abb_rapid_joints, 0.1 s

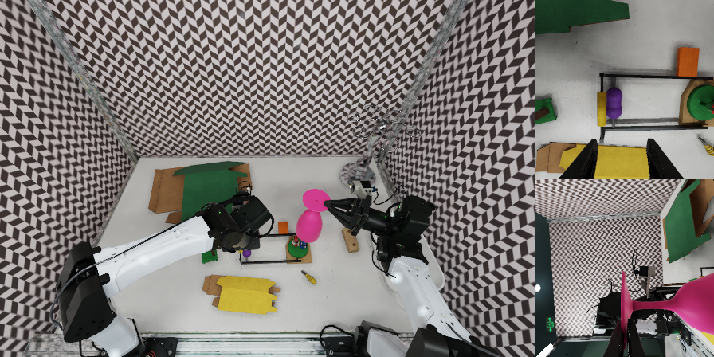R joints -15 67 36 31 -80 92, 295 -209 277, 42 91 -1, -4 1 -100, 5. L joints -53 101 83 -55 -14 -55, 270 19 126, 34 -9 -93, 6 -99 11, 43. Camera -42 -53 797, 64 0 -77, 0 -100 -1
T_ROB_R: MoveAbsJ [-15.1,67.0,35.7,31.4,-80.4,91.8], vmax, fine, tool0;
T_ROB_R: g_MoveTo 4.8;
T_ROB_L: MoveAbsJ [-53.2,101.2,83.3,-55.1,-13.6,-55.5], vmax, fine, tool0;
T_ROB_L: g_MoveTo 43.4;

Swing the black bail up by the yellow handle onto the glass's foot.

T_ROB_R: MoveAbsJ [-15.6,65.6,34.5,33.4,-81.3,92.0], vmax, fine, tool0;
T_ROB_R: g_MoveTo 0.0;
T_ROB_L: MoveAbsJ [-53.5,101.7,82.7,-55.2,-14.5,-55.5], vmax, fine, tool0;
T_ROB_L: g_MoveTo 42.3;
